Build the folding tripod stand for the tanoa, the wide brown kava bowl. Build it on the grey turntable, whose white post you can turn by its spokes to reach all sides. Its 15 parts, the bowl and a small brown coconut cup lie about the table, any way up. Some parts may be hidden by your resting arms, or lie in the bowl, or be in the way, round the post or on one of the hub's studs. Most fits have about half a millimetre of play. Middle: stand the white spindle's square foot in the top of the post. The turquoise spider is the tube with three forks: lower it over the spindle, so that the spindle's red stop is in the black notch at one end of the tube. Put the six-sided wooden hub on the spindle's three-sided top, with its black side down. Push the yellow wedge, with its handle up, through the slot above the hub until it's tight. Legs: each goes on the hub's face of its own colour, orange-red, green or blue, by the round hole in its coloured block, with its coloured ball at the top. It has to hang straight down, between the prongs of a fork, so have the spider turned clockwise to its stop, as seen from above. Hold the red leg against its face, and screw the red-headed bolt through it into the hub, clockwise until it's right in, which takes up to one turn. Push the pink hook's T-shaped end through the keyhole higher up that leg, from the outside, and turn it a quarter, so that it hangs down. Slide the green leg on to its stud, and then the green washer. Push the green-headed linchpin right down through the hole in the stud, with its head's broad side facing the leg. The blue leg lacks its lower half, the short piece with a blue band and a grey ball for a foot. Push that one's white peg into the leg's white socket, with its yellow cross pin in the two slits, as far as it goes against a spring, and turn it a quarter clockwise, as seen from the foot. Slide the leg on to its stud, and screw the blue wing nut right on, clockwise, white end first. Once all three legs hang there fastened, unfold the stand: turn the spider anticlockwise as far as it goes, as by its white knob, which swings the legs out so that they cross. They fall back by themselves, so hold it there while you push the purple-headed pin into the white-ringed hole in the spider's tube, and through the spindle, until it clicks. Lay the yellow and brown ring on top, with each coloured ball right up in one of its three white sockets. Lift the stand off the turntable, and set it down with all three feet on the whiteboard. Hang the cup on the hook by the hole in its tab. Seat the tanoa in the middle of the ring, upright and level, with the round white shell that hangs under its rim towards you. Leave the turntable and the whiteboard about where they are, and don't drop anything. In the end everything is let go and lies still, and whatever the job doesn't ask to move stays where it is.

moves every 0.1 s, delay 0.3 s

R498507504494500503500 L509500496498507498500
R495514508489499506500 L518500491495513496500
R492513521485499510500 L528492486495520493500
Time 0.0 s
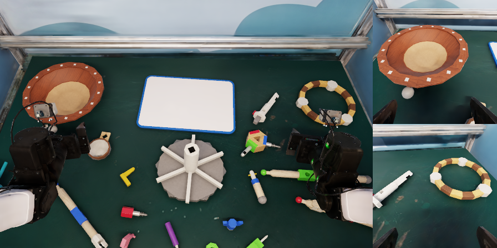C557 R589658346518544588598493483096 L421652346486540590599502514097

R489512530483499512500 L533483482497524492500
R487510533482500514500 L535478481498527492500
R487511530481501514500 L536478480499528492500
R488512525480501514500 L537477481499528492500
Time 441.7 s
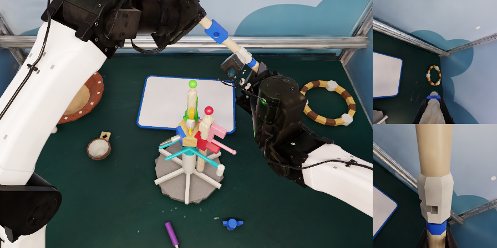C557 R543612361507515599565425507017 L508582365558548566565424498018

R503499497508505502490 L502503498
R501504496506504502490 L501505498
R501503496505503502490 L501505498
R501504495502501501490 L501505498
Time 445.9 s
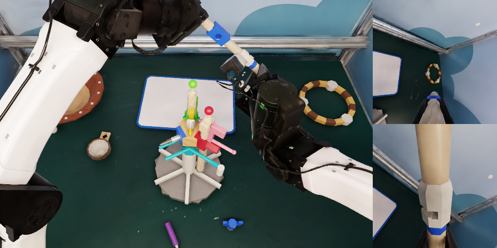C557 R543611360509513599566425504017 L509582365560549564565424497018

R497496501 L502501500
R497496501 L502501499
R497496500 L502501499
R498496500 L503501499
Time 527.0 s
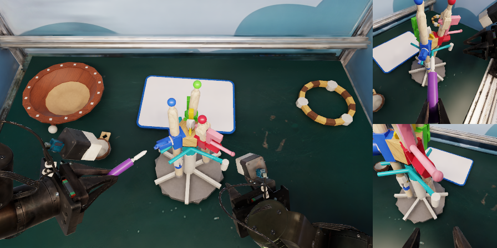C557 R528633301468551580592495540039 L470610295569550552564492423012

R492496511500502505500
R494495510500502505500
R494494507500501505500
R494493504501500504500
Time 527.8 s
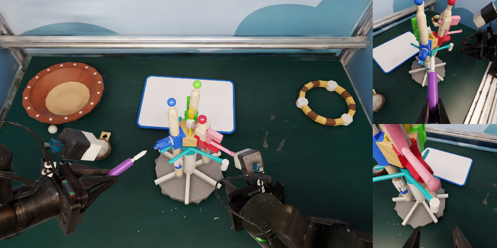C557 R527634303470551580593497537039 L470610295569550552564492423012

R497496502
R498496501
R499496501
R499496501
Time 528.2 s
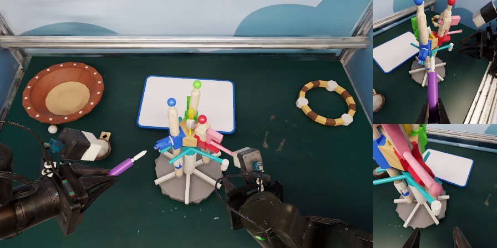C557 R526633304469551580593498537039 L470610295569550552564492423012

R499497501
hold
hold
hold
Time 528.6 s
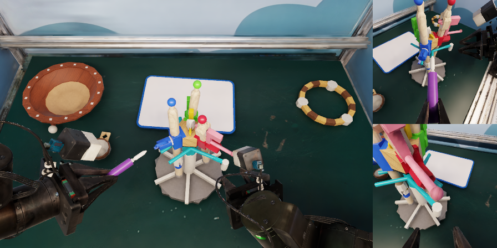C557 R526632304468550581593499537039 L470610295569550552564492423012

hold
R496502506500499501500
R492503512501499502500
R491503512
R491504510
R494505508
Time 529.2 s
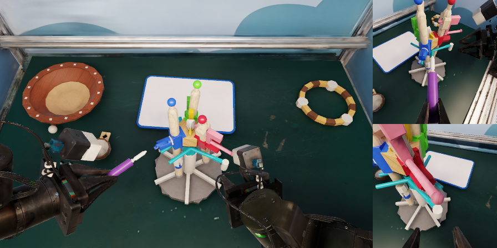C557 R525632305468550581593500537039 L470610294569550552564492423012

R496507508
R498509507
R499510504
R500512503499499498500
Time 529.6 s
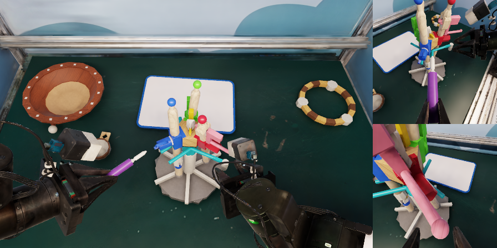C557 R523633309467548581593501536039 L470610294569550552564492423012

R500514503498500497500
R501516504498500497500
R501513502499500497500
R501509500
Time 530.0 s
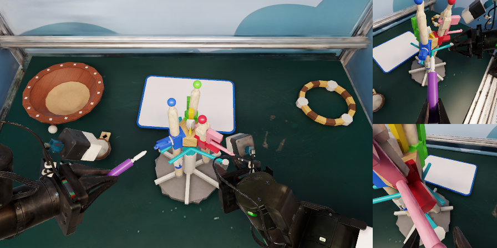C557 R522633312467548581593502537039 L470610294569550552564492423012

R501507498
R502508498
R503509498
R502509498
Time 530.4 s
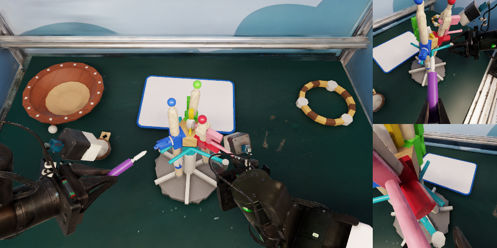C557 R522635313468549581593501536039 L470610294569550552564492423012

R502508498
R502505498
R501502499
hold
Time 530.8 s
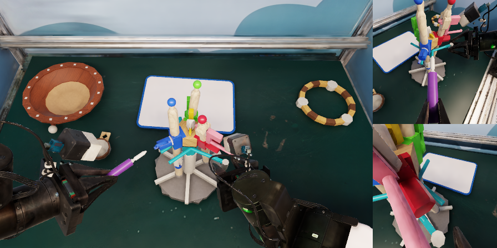C557 R522636313468549581593500536039 L470610294569550552564492423012

hold
hold
R500500500500500500460
R501500500500500500460
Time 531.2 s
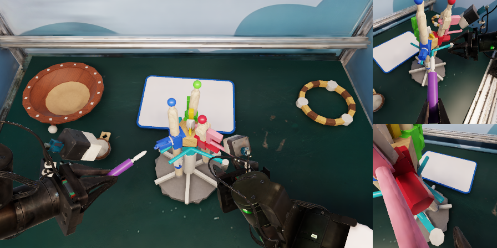C557 R523637313469550581593500536039 L470610294569550552564492423012

R500500500500500500483
R501499500500501501485
R500499500500501501485
R501499501500501501485
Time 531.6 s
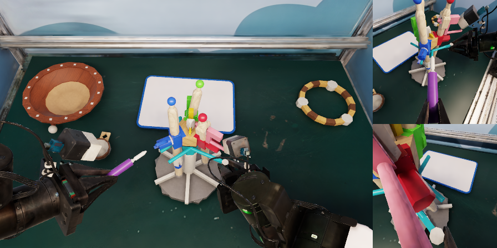C557 R523637312468550581593499537015 L470610294569550552564492423012

hold
hold
hold
hold
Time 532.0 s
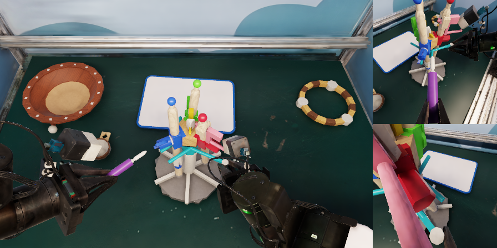C557 R523637312468550581593499537015 L470610294569550552564492423012

R496499500500492501490
R491498501500483501490
R493498504500476500490
R493498505501471500490
R493498505502470500490
R493498505503471500490
R492498505503471500490
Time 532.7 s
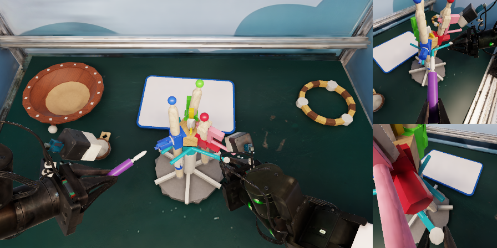C557 R524637314460551576589500547015 L470610294569550552564492423012

R493498505503472500490
R494499507502473500490
R495499508502475500490
R494498503501481499490
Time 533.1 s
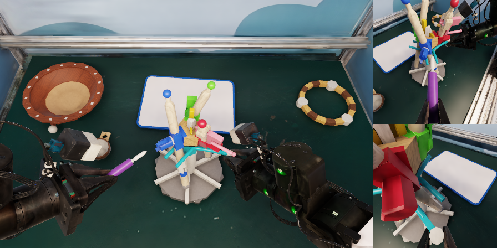C557 R526637318444550566577501564015 L470610294569550552564492423012

R495499504501483499490
R496499505501485499490
R497499507500486499490
R496499504500489499490
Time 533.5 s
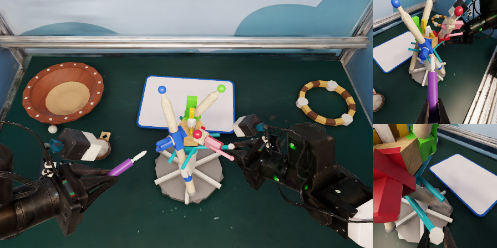C557 R527637322433549556564501576015 L470610294569550552564492423012

R497499504500491499490
R498499505500492499490
R499499507500492499490
R499499509500493499490
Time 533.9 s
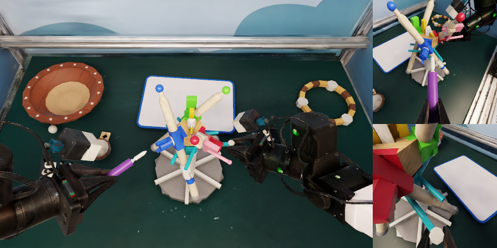C557 R527637324428549549557501582015 L470610294569550552564492423012

R499499507500494499490
R499499505500496499490
R499499504
R499500504
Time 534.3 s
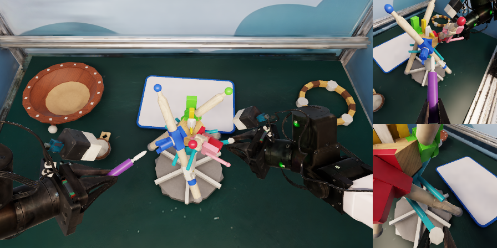C557 R527637326425549544551501586015 L470610294569550552564492423012

R499500504
R499500504
R499500504
R499500503
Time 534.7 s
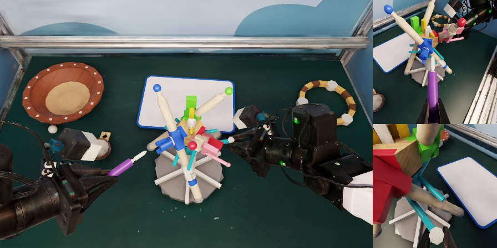C557 R527637326425549543550500587015 L470610294569550552564492423012

R499500502
R499500502
R499500502
R499500502
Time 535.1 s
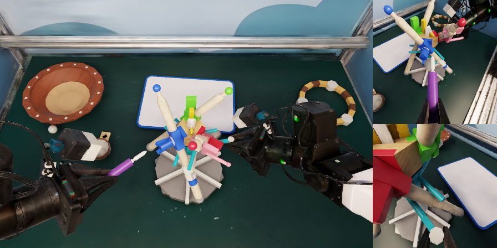C557 R527637327424550542549501587015 L470610294569550552564492423012

R499500502
R499500502
R499500502
R499500502
R499500502
R499500502 L503497507507505500490
R499500502 L507495513514510499490
R499500502 L501497525521513500490
R499500502 L494498534526514501490
R499499502 L488498537530514503490
R499500502 L488497535533516504490
R499500502 L490496530535517505490
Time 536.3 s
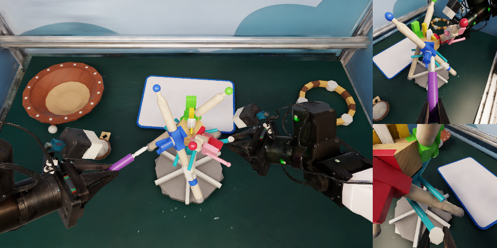C557 R527637327424550542549501587015 L469611299571546553560499420012

R499500502 L490496528536516506490
R499500502 L491496525536515507490
R499500502 L491497523536514508490
R499499502 L492496521536513509490
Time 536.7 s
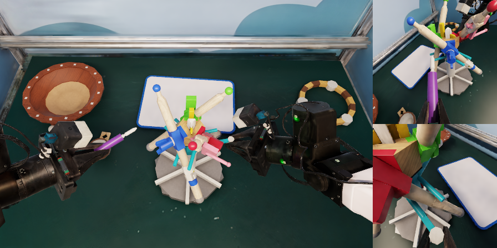C557 R527637327424550542549501587015 L462615312573536558554521419012

R499499502 L492497520536513509490
R499500502 L494499518535512510490
R499500502 L494500516535511510490
R499500502 L496501514534510511490
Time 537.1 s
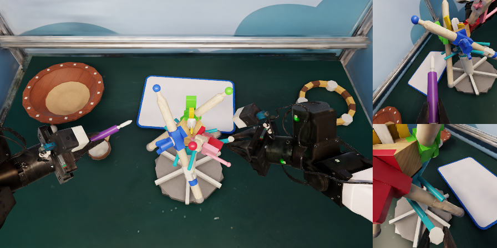C557 R527637327424550542549501587015 L458619320576526559544547423012

R499500502 L496501513534510511490
R499500502 L497503511533509511490
R499500502 L497504510532508511490
R499500502 L500506507532508511490
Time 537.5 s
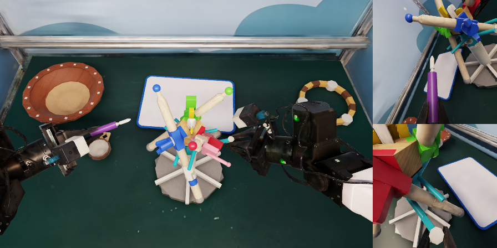C557 R527637327424550542549501587015 L456622326579517558532570436012

R499500502 L502506507532507511490
R499500502 L504507505531506511490
R499500502 L506508504531506511490
R499500502 L510509502530505511490
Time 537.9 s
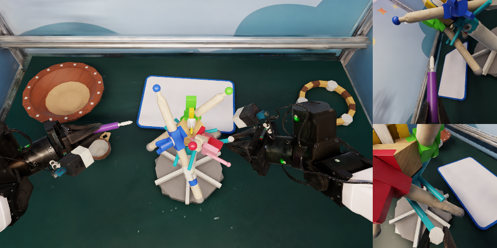C557 R527637327424550542549501587015 L456626330582510556520587455012

R499500502 L515511500529505511490
R499500502 L521512498525504510490
R499499502 L523512499522502509490
R499499502 L527512498515500506490
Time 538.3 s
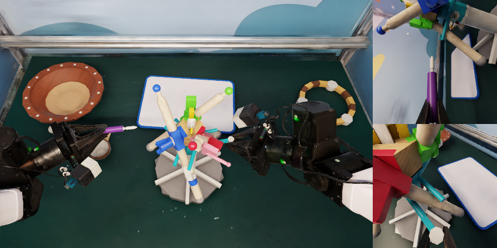C557 R527637327424550542549501587015 L458631331585504553509597478012

R499499502 L526511498509499504490
R499500502 L521509499504498502490
R499500502 L516506501502497501490
R499499502 L513505502500496501490
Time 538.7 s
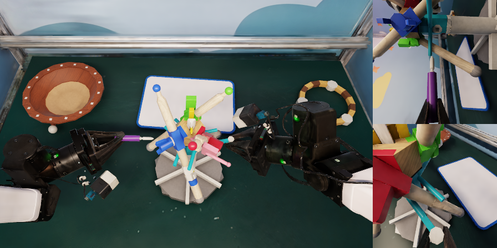C557 R527637327424550542549501587015 L467635329588501547501600496012

R499500502 L512506502499497501490
R499500502 L508506502498497501490
R499500502 L505506503498497500490
R499500502 L505506503498498500490
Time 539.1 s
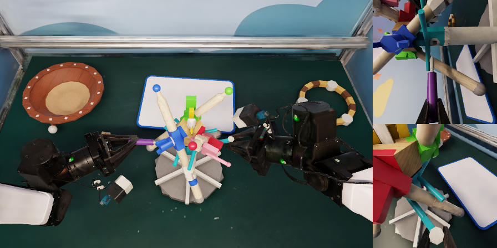C557 R527637327424550542549501587015 L474635327589501546499600500012

R499500502 L506506502
R499500502 L507505502
R499500502 L507505502
R499500502 L505504503
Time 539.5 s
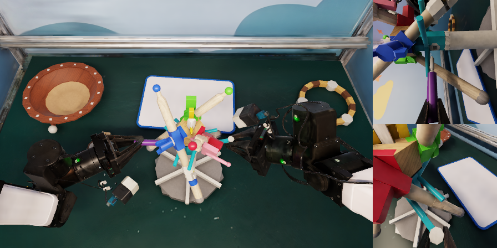C557 R527637327424550542549501587015 L477635327589501546499600500012

R499500502 L502505504
R499499502 L499504505
R499500502 L499504504
R499500502 L499504504
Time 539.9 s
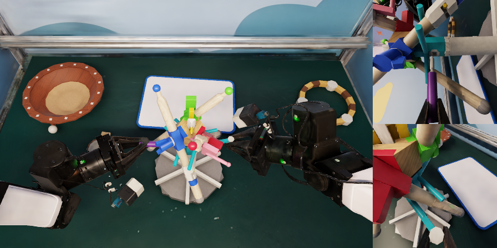C557 R527637327424550542549501587015 L480636326589501546499600500012

R499499502 L499505504
R499500502 L499504503
R499500502 L499503502
R499500502
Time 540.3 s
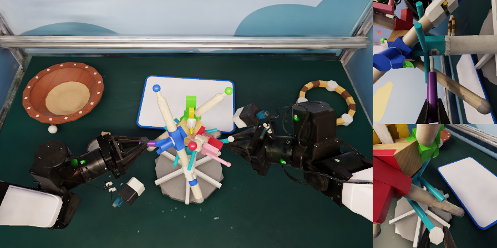C557 R527637327424550542549501587015 L480636327588501547499600500012

R499500502
R499500502
R499500502
R499500502
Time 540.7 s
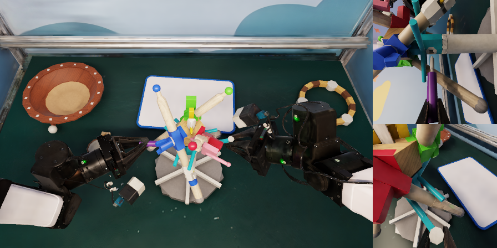C557 R527637327424550542549501587015 L480637327588502548499600499012

R499500502
R499500502 L503499500
R499500502 L506499500
R499499502 L508499500499500500490
R499499502 L506499500
R499500501 L503499502
R499499502 L501499502
R499500502
hold
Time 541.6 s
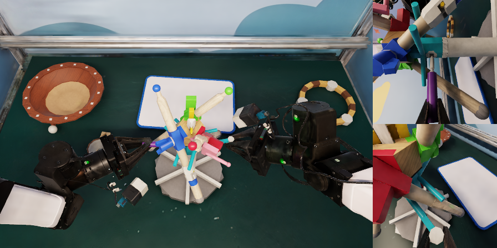C557 R527637327424550542549501587015 L481637327588502547499600498012

R499500502
R499500502
R499499502
R500500502 L500498499
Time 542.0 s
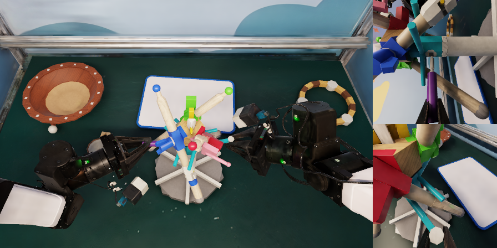C557 R527637327424550542549501587015 L481637327588502548499600498012

R500499502 L500497499
R500500502 L500497499
R500500502 L500497500
R500500502
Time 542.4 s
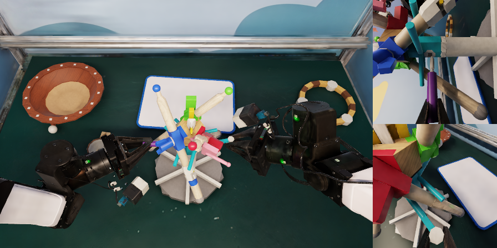C557 R527637327424550542549501587015 L482638328588503548498600497012

R499500502
R499500502
R499500502 L502499500
R500499502 L504499500
R500500502 L506499500
R500500502 L507499500
R500500502 L504499501
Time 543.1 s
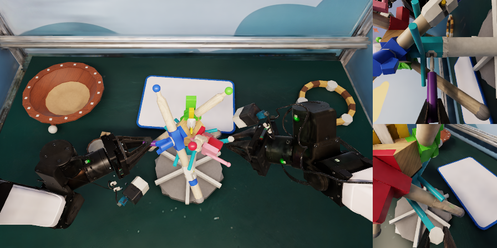C557 R527637327424550542549501587015 L482637327588502548499600497012

R500500502 L502500501
R500500502
R499500502
R499500502
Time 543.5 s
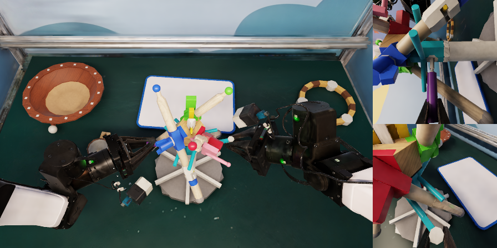C557 R527637327424550542549501587015 L484637327588503547499600497012

R499500502
R500500502
R500500502
R500500502
R500500502
R500500502
R500499502
R499500502
R499499502 L502499501
R499500502 L504499502
R500500502 L506499501
R500500502 L508499501
R500500502 L508499501
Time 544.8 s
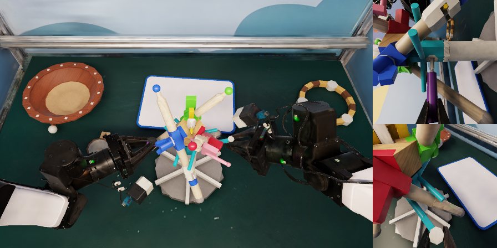C557 R527637327424550542549501587015 L484637327588503548498600497012

R500499502 L508499502
R500500502 L508499502
R499500502 L508500501
R499500502 L508500501
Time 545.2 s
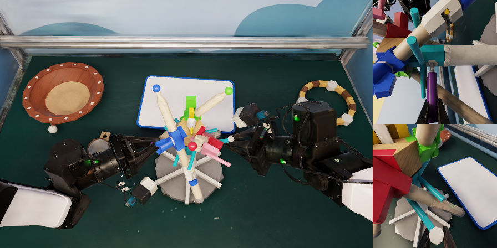C557 R527637327424550542549501587015 L486637327588503547498600497012

R499500502 L508500501
R500500502 L509500501
R500499502 L509500501
R500500502 L507500501
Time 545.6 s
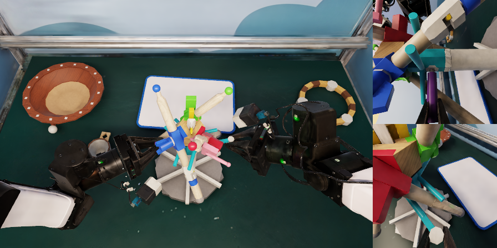C557 R527637327424550542549501587015 L489637327588504548498600496012

R500500502 L505500501
R500500502 L505500501
R500500502 L505500501
R500500502 L505500501
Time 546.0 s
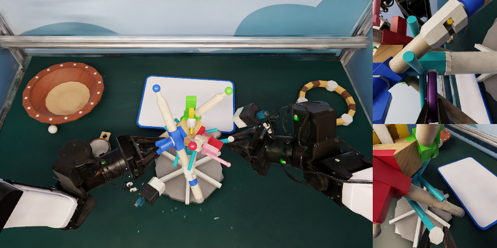C557 R527637327424550542549501587015 L490637327587504548498600496012

R500500502 L505500501
R500500502 L505500501
R500499502 L505500501
R500499502 L505500500
R500500502 L505500501
R500500502 L505500500
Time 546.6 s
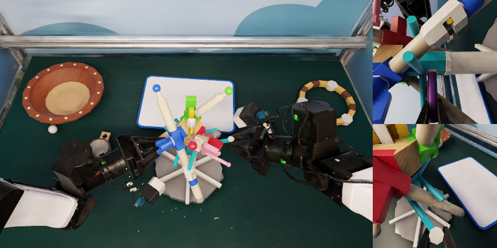C557 R527637327424550542549501587015 L490637327588503548498600497012

R500499502 L505500500
R500500502 L505500501
R500500502 L505500500501501500514
R500499502 L505500500501501500513
R500499502 L499500496501502500511
R500500502 L488504494
R500499502 L477506489
R500499502 L469505485499499501500
R500499502 L476502486
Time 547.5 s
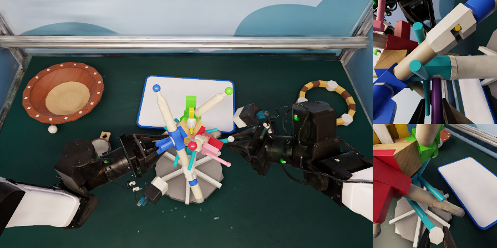C557 R527637327424550542549501587015 L492635327588502547499600498024

R500500501500501500514 L487500488
R500501501500500500513 L495503491
R503499498499500500512 L496506492
R506495492 L496506493
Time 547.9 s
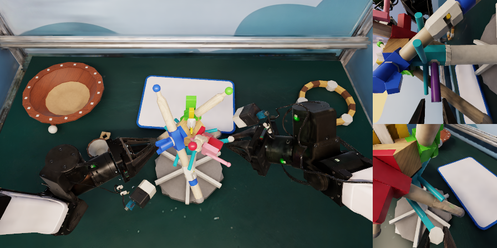C557 R527637327424550542549501587015 L485635325587502550499600498024

R509490488 L496505493
R512488486 L497504495
R512487486 L498502497
R510488487501497501500
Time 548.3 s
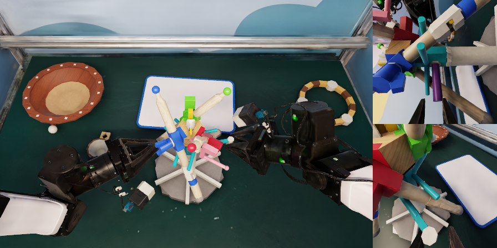C557 R528638328426551543551501586027 L485636324587502549499600498024

R506489486501496501500
R504489485501495501500
R503488485501494502500
R503488485501494502500
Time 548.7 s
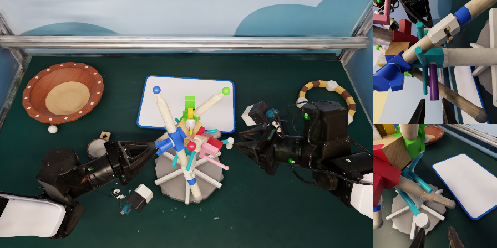C557 R532636327427552545553501585027 L484636323588503548498600497024

R502489485501494503500
R499490485500494503500
R497491486500494503500
R496493487500494502500
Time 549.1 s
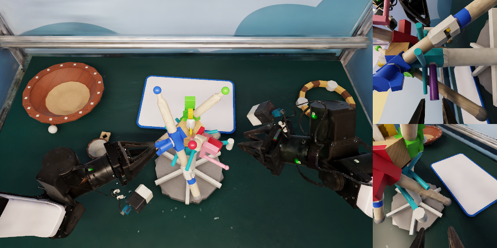C557 R535635326428552546554500584027 L484637323588503548498600497024

R496493488500494502500
R496493488501495502500
R496493490501495502500
R498496493500497502500
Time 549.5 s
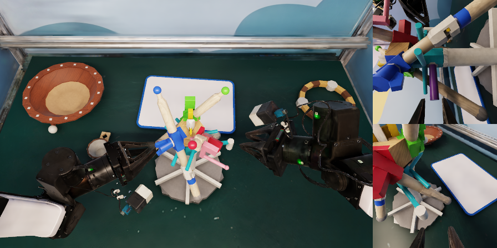C557 R535634326428552546553500585027 L484637323588503548498600497024

R499500496
R500502498
hold
hold
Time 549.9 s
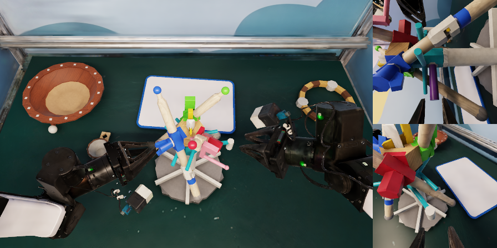C557 R534632323425550543550500587027 L484637323588503548498600497024

hold
R510507503499501496500 L497500502492499497500
R520512506499502493500 L493501503484499495500
R531516513498504491514 L490497506479498493500
R536517517497504490514 L489495507476498492500
